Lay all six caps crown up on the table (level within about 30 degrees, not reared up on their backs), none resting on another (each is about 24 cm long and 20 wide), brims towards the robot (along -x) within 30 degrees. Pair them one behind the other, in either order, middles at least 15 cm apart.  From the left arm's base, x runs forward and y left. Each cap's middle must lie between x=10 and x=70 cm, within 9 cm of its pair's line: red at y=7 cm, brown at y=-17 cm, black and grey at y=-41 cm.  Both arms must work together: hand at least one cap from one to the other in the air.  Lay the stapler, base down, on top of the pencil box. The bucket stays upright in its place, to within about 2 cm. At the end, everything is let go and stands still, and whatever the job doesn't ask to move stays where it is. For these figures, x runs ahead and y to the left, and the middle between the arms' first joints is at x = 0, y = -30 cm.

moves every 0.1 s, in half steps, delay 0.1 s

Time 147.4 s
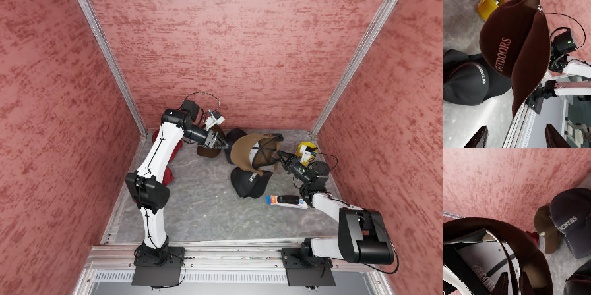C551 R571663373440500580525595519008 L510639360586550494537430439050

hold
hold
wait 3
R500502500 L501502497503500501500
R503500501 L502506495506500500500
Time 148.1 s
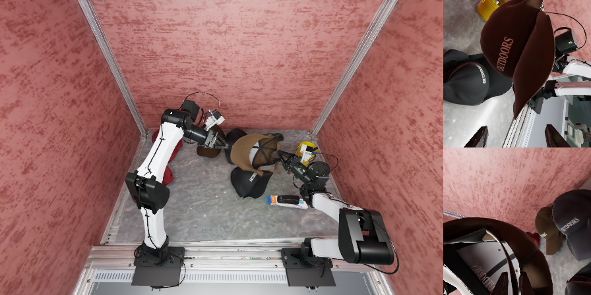C551 R571662372440499580526594520008 L510640360586550494537430439050

L507510489515498501500
L511502482526496502500
L523488475538496500500
L536478475547496496500
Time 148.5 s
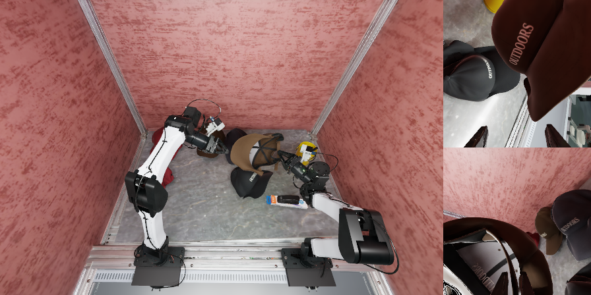C551 R571662372440499580526594520008 L510648359584554495541431440050

L547484488543496496500
L552492503534494495500
L548490517528494495500
L542490517521494495500
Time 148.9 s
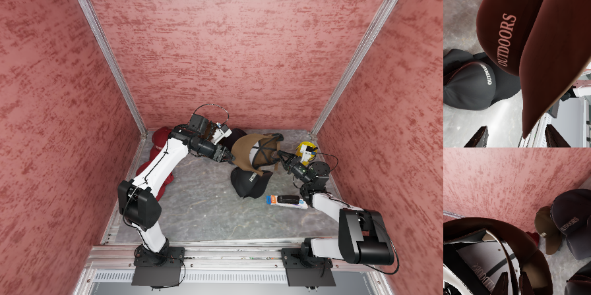C551 R571662372440500580526595520008 L517652354584555501541440431050

L531478515517494494500
R501496502 L523478511514496493500
R500494500 L515478507511496494460
R500494500 L510480503509498495460
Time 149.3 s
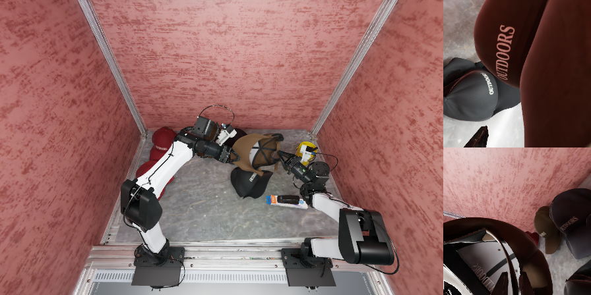C551 R571662372440500580526595519008 L522653356584554506541443429041

R500496500 L506478500509500497469
R498494501 L501480502508498497489
R497492499 L499482503508498497495
R497492499 L499482503508498497495
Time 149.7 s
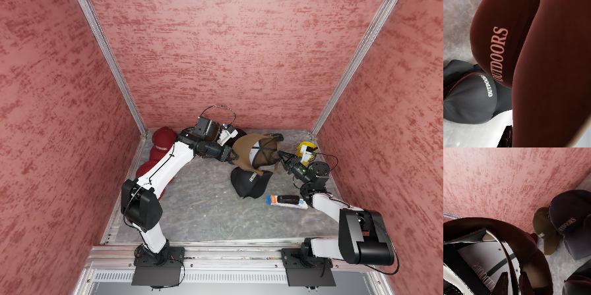C551 R572663373441501581527595519008 L523653356584553506541443429006

R497492499 L499482503508498497495
R497492499 L499482503508498497495
R497492499504498501528 L499482503508498497495
R498494501504498501528 L499484503506498498495
R498498501502500499521 L501486502
R501506502 L501488497
R501512504 L502488495
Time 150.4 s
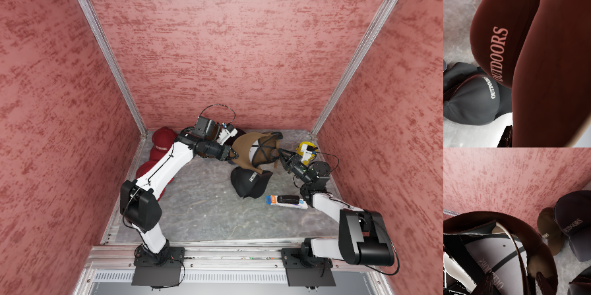C551 R571660372440498580525594522035 L523652357584554509543445429006

R503512503 L502490495
R509512495 L502490495
R514512487 L502492495
R528512465 L502492495
R540516444 L502492495
R536532439488496496500 L497494492505502502495
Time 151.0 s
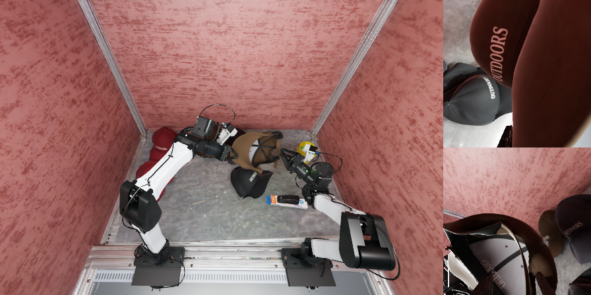C551 R574658370441496581526594524035 L523652357584553509543445428006

R523544443480492492500 L494496487509498507495
R498560465470486487500 L483498481519496517495
R481574477461484484500 L473508476524492528495
R470578487456482482500 L461524473528488537495
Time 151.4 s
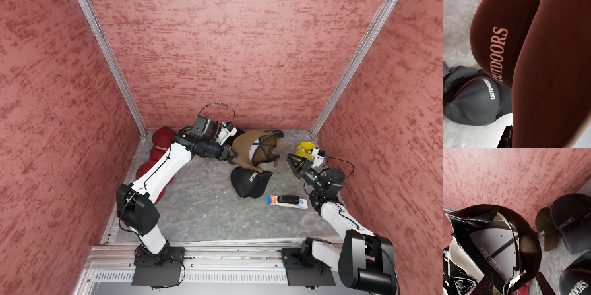C551 R579659363440501580530593521035 L522648355584554513543450425006

R468568492457480479500 L451540475528484545495
R461560486459478478500 L442550480530482549495
R461564480458478476500 L435554484531480553495
R463568473455478475506 L430556488533480552495
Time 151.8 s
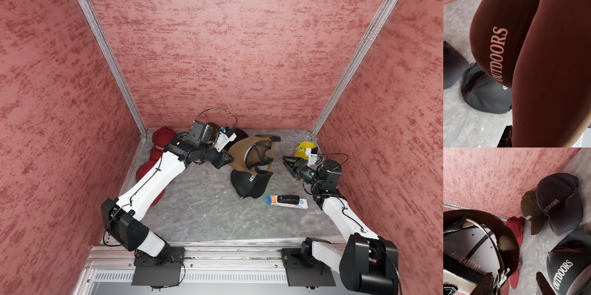C551 R574664363434519573538592510035 L517648349574562526553470421006

R467570471453476474506 L427556491534480554495
R472568469452476472505 L425556496534482554495
R478564467454476471500 L424556501534482556495
R482564462453476470500 L424560505536482555495
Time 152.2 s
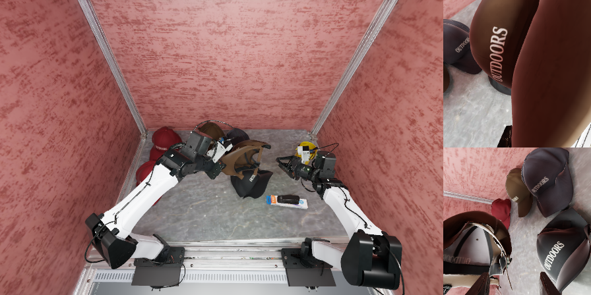C551 R569667361430538561548587501042 L508652344559570541561495421006

R485562457452474470500 L424564505537484557495
R490560453451472468500 L427566510536484555495
R493558449449468469500 L432562517538484555495
R495556443449466469500 L436564524540484554495
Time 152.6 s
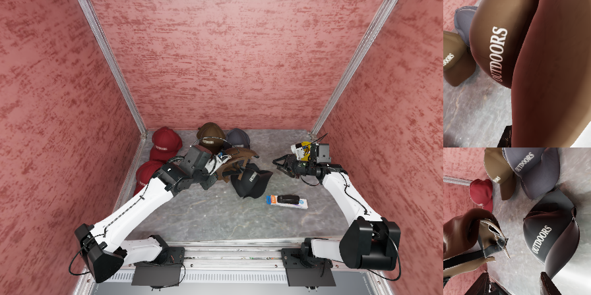C551 R567671360431557544561579493042 L499660341540574553562521424006

R494554434447464470500 L439564525540484554495
R493550426448462473500 L440560527540484554495
R495544424449462475500 L440552527542484553495
R495540425453464480500 L439542525542482553495
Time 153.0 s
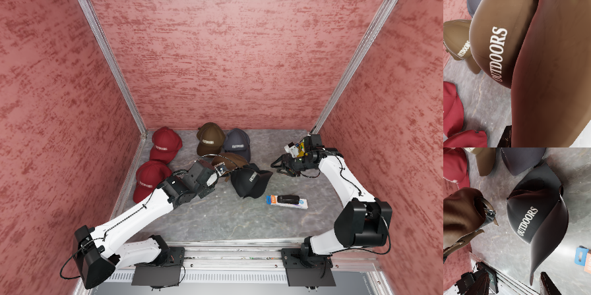C551 R567674357435572522573568491042 L491671341522573565555546430006

R494536428456468483500 L440534523542480553495
R493534431460472488500 L440524521540480554495
R490532436463476490500 L437520520540478556495
R489530444468480492500 L435516514540478556495
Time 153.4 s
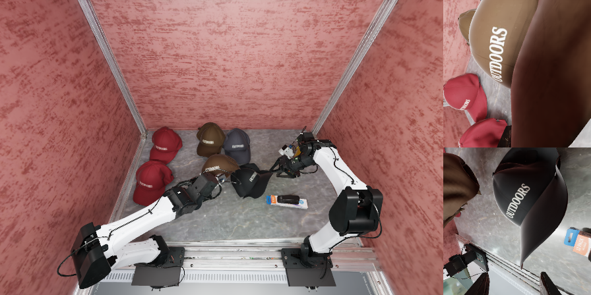C551 R566677352439579504579561494042 L485678341505565576543567440006

R487530451473484495500 L436514510540478556495
R487528458475490496500 L436512505541476558495
R489526463478494497500 L437508503541476558495
R495524466478496499500 L443524501540476556495
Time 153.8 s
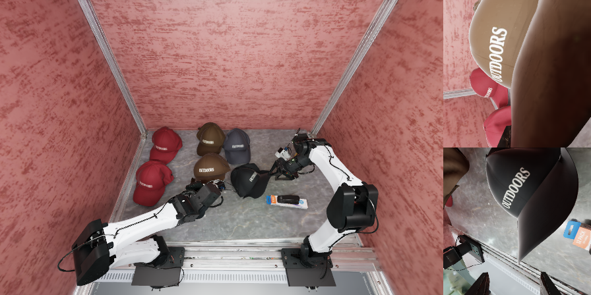C551 R564679349441580496580559496042 L480682341490554584530582451006

R497524467478498499500 L444540496538476555495
R500524468478498499500 L453554497530478543495
R500524468478498499500 L463556498525482529495
R500524468478498499500 L474548498520484516495
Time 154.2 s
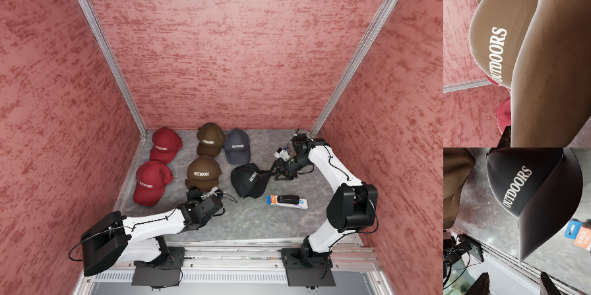C551 R563679349441580496581559497042 L474691341475538589511592463006

R500524468478498499500 L481548494512488511495
R498520471480498498500 L483564482498492507495
R498510477487498498500 L486582473487494505495
R499502485494498500500 L486596465479496505514
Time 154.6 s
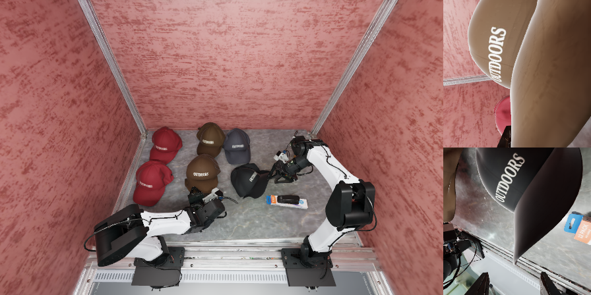C551 R563682346441580490581558493042 L474695341471531590513595472006

R499500492 L486610460470498504508
L486606458466500505523
L481580464476498504516
L482554462484496508517
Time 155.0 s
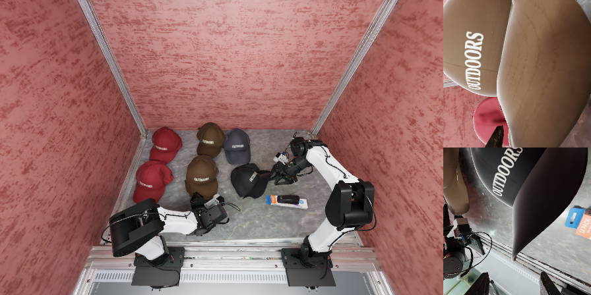C551 R563683344441580487581558492042 L476707337473542587515591461027

L483534457491496511508
L484522448496494514505
L484512446499494515500
L482508443501492516500
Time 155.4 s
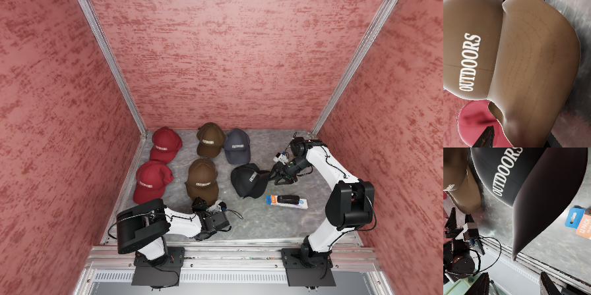C551 R563683344441580487581558492042 L480711332477548584518587455040

L477504438502492518500
L470486449503490520500
L460468463505490521500
L452466478506490523500
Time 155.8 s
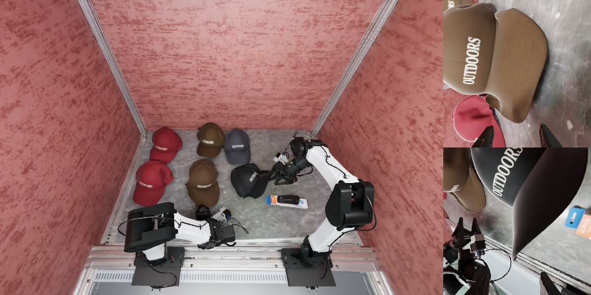C551 R563683344441580487581558492042 L484711323478551583521586453040

L454464489506494523500
L458462494506496523500
L463462498507498521500
L466466499507500521500
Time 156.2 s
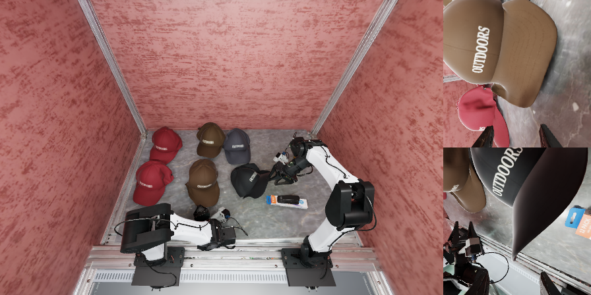C551 R563683344441580487581558492042 L483708321475551582521586454040

L466470499506500523500
L468474500506502523500
L473474501507502521500
L473474501507502521500
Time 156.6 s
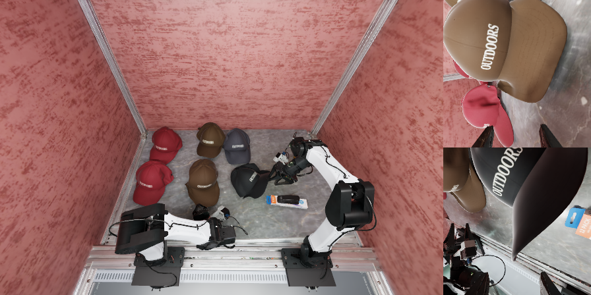C551 R563683344441580487581558492042 L482704321474551582522586454040

L473476501507502521500
L475480500507502521500
L473484501507502521500
L475488500507502521500
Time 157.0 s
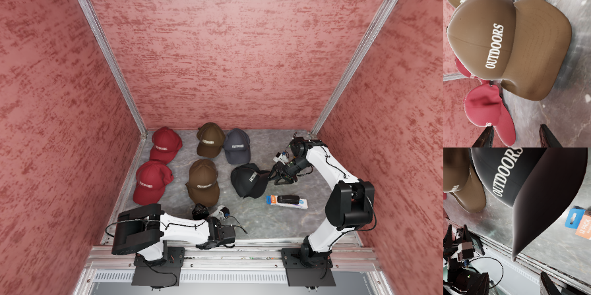C551 R563683344441580487581558492042 L482702321475551582522586454040

L475488502507502521500
L475488502507502521500
L475488502507502521500
L477488502507502519500
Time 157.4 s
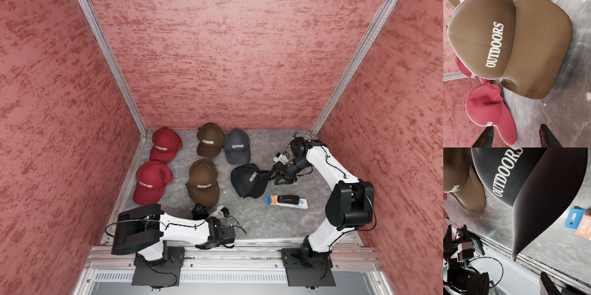C551 R563683345441580487581558493042 L481702321474551582520586454040

L482490502508502516500
L486494503506500513500
L491498503505500509500
L494502502
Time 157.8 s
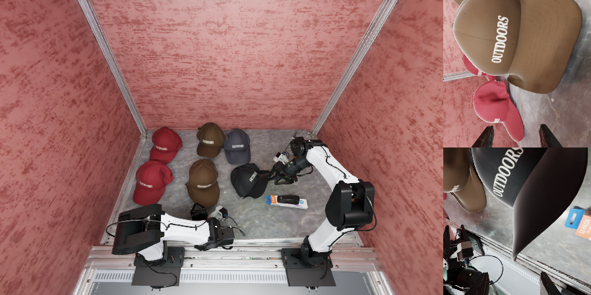C551 R563683345441580488581558493042 L479700321471547584515588456040

hold
hold
L497504499
L497504499
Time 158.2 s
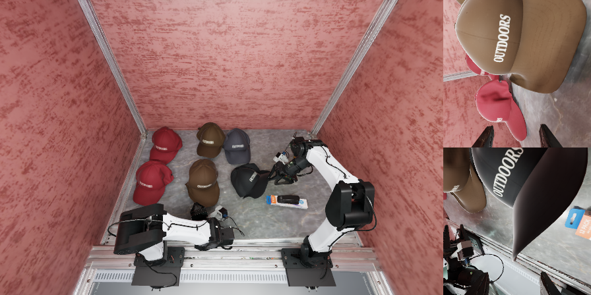C551 R563683345441580488581558493042 L478700321471545584514589457040

hold
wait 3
R494506500 L493504498
R489514499501502502500 L484506497
R475530500499504504500 L470512498
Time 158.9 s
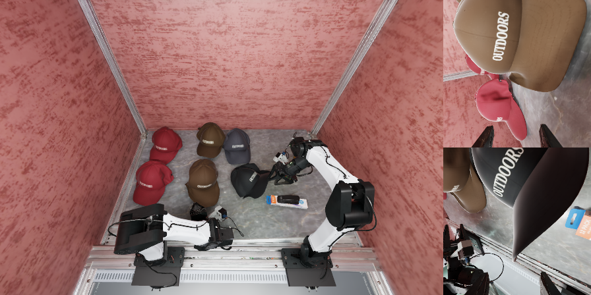C551 R563683344441580488581558493042 L478700321470545584513589457040

R465542502499506504500 L460514499
R460546506501506504500 L461510499501498491530
R461542509503506503500 L468508500503500490530
R471530514505506502500 L478506503505500490526
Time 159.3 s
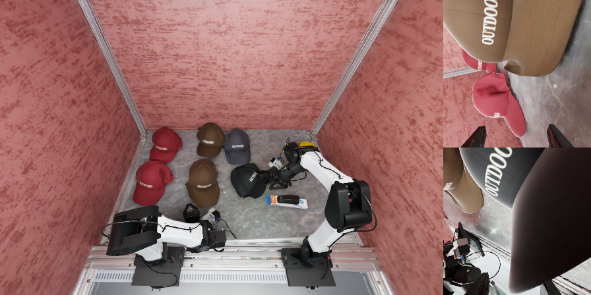C551 R557690342440579485580559491042 L470704320470545584511589456062

R480520515505506502500 L480504505506500492512
R489510517505506502500 L489500504506502492506
R496504512504504501500 L493500505506502492500
R497500510 L498498505504502494500
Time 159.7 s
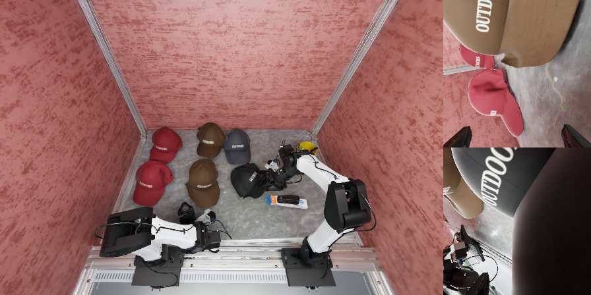C551 R554694342439579487580560491042 L466705319470544585513590458080

R498498507 L502496506504502494500
R499500504 L506492506502500495500
R502500506 L506492504
R499500504500502500481 L506492504
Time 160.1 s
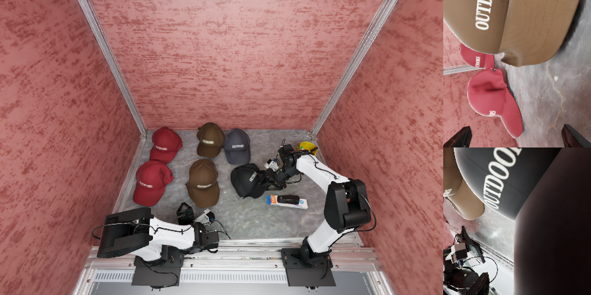C551 R554694343439578488579560491042 L465706320471544585513590458080

R499502503500502500481 L506492504
R499502503500502500482 L506494504
R498504501500500500492 L506494504
R497504499500500500489 L505496502
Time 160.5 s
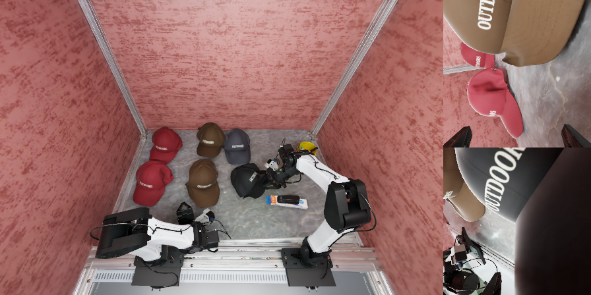C551 R554694344439578489579560490018 L465705320471544585514590459080

R497504499500500500493 L505498502
R497504499500500500487 L504498501
R497504499500500500491 L504500501
R499496496500498500494
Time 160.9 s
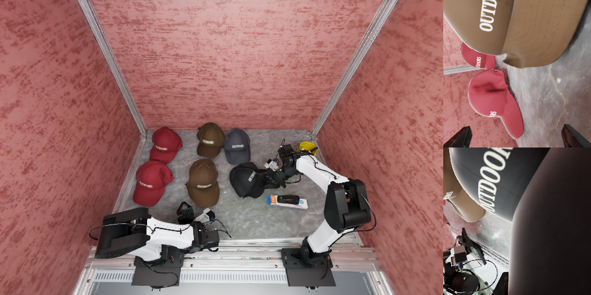C551 R554694344439578489579560490007 L466705320472544585515590459080

R501486496500498500494
R501462491499498498494
R504438488
R504416486504500499494
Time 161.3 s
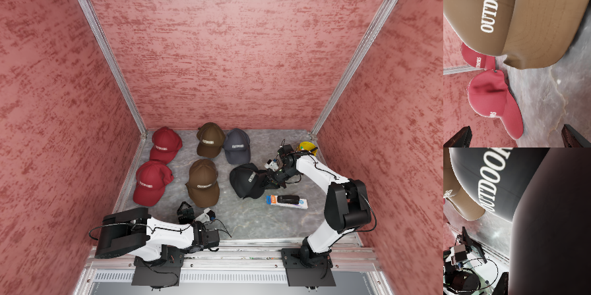C551 R554693342439578488579560489007 L466705320472544586515590459080

R503404484506502498494
R497424484508514493494
R490446489511526488494
R478480499514536487494
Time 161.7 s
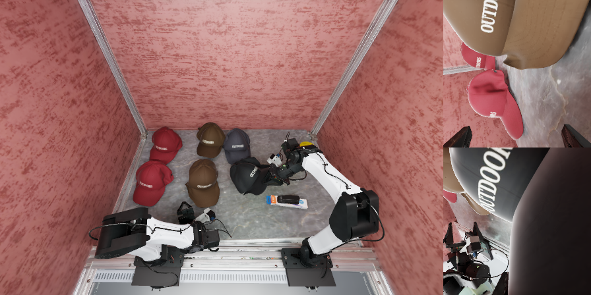C551 R553680341439579494579560490007 L466705320472544586515590459080

R474508515518544490494
R467528528521550493494
R461530541527554497494
R451524540535556503494
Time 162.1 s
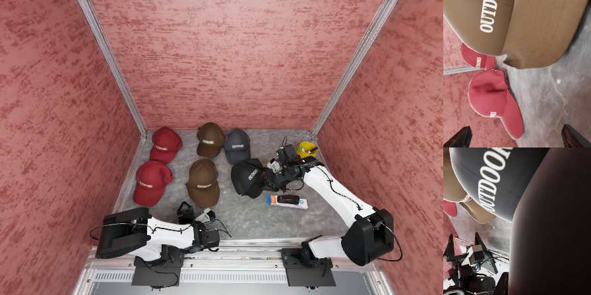C551 R548681335444583507580556480007 L466705320472544585515590459080

R442514541541556509494
R438508541544558512494
R435500546546560516494
R436492554547562520494
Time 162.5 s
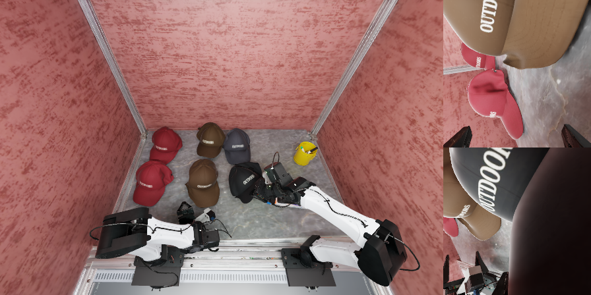C551 R539690331448581526576558472007 L466705320472544585515590459080

R440484559548564522494
R446476559549564525494
R447476554548564528494
R457494547545562531494
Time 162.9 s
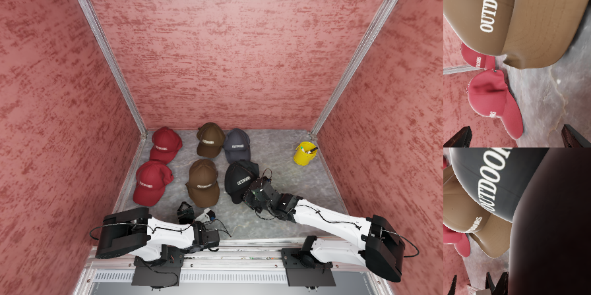C551 R529693330451573548567567468007 L466705320472544585515590459080

R463504540543560532494
R478520539536550530494
R485524541531542527494
R494522542525532523494
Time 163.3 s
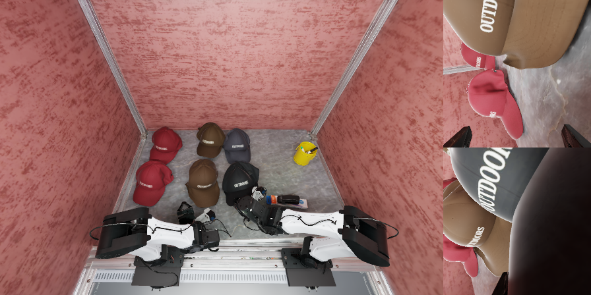C551 R522701330456562565556576465007 L466705320472544585515590459080

R501530534520524516494
R507538521516516509494
R513546508511512502494
R518546502508510497534
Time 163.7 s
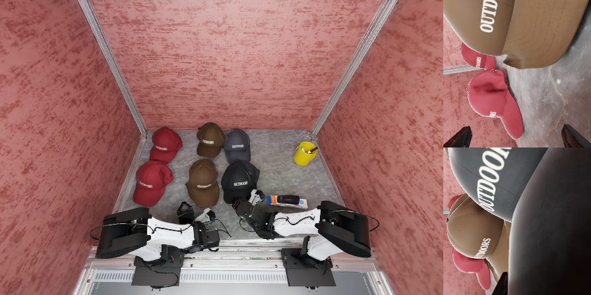C551 R521705333456552573544583467007 L466705320472544585515590459080

R521546499504508492534
R518534502504508492524
R508506510506508500500
R508494506507508502500
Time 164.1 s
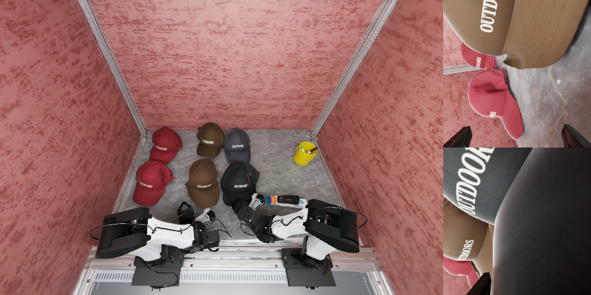C551 R522712332457553574546583467040 L466705320472544585515590459080

R514496497506508500500
R523496481506508500500
R530492471506508500500
R539490459506510500500
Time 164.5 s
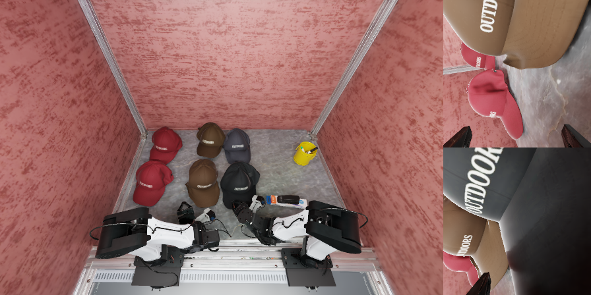C551 R523712328456553573546583468040 L466705320472544585515590459080

R545492453506512500500
R544480462506514498500
R543466477507516495500
R534442499507518495500
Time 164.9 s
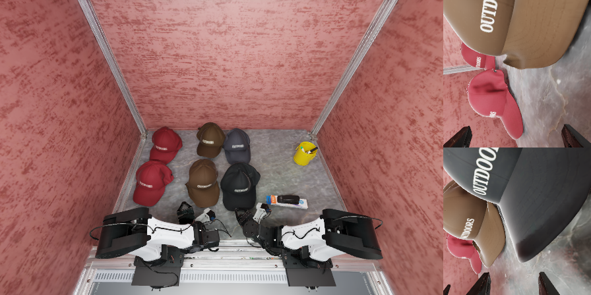C551 R526709319453551572544584469040 L466705320472544585515590459080

R529432511506516492500
R522422522505514490500
R519422525505512490500
R520452521504512488500
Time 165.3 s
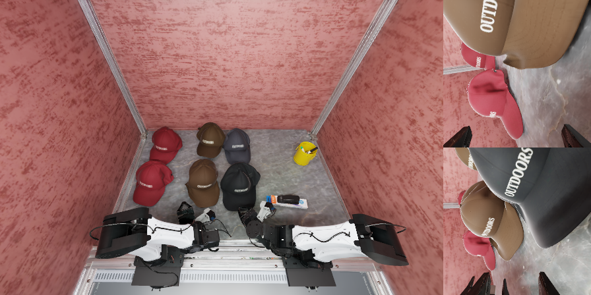C551 R527697318453549573540586468040 L466705320472544585515590459080

R522464520506512487500
R519466519506510487500
R516452522507510495500
R510450522508510499500
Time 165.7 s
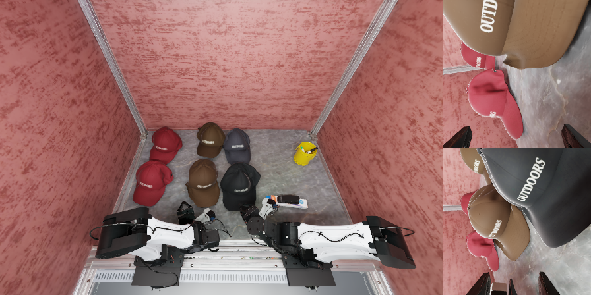C551 R528692318455551573542584467040 L466705320472544585515590459080

R509458520508510497514
R508466518509510495514
R509466520509510497507
R509464520510510499500
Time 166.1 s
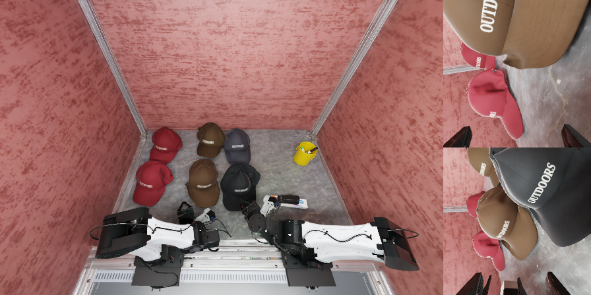C551 R529687319455550574540585467053 L466705320472544585515590459080

R507462521510510499500
R507466521510510499500
R508466523510512499527
R510466522510512499527
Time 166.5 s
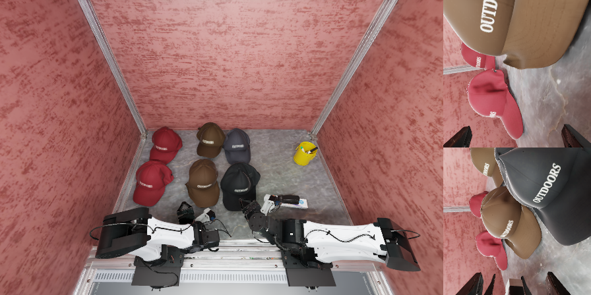C551 R529684319455550574540586467053 L466705320472544585515590459080

R508468523510512499514
R508470523508510499500
R509476520508510499500
R509478520508510499500
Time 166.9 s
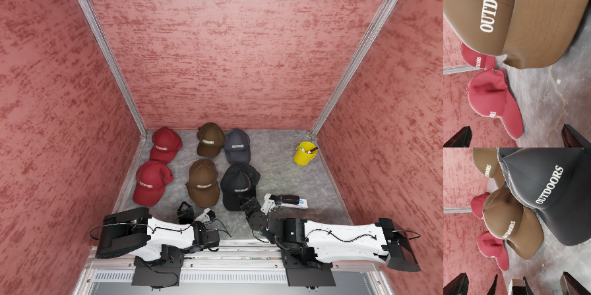C551 R529683319455549575539586467080 L466705320472544585515590459080

R506478517508510499500
R506480517508510497500
R505482515508508497500
R504492511505506496500
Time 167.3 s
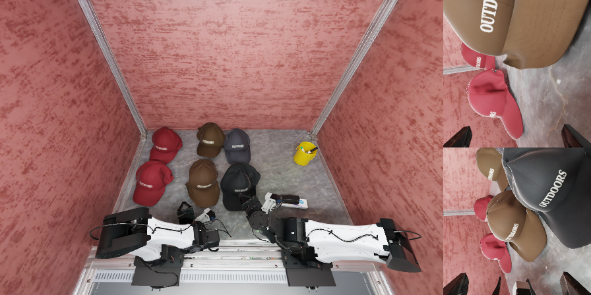C551 R529681320456548576538586467080 L466705320472544585515590459080

R505502507503504497500
R501502504
hold
hold
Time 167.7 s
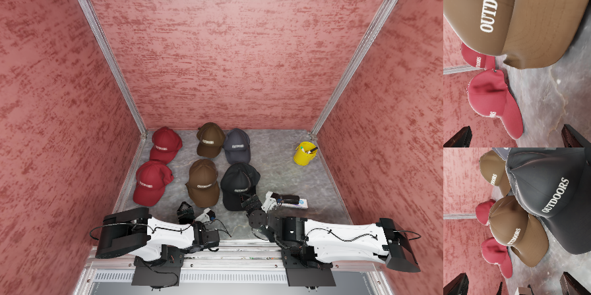C551 R530680322459547578538587468080 L466705320472544585515590459080

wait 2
R497500510499502498500
R496498518499504496500
R487498541497510492500
R479496556494512489500
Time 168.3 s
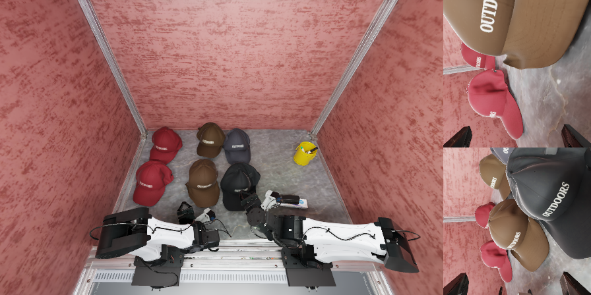C551 R530680323461547579539586468080 L466705320472544585515590459080

R473500569492512488491
R472502571490510489491
R469506570490506489482
R469510568490504489487
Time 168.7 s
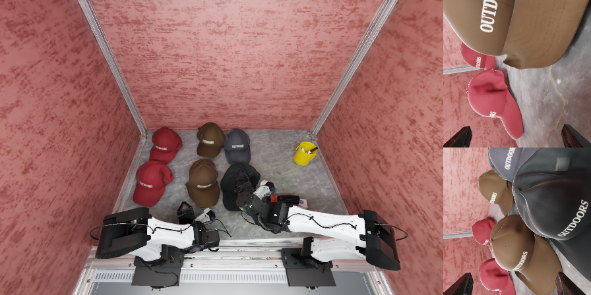C551 R526678337474551582540583461068 L466705320472544585515590459080

R467512569489504491480
R467514569489502493486
R467514569490502495480
R467516569490500497487
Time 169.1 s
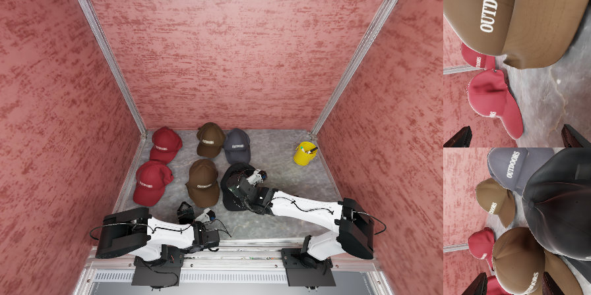C551 R522679351482554582540580456043 L466705320472544585515590459080

R467516569492500496484
R465518569493500498490
R465518571494500500487
R467520571494498500492
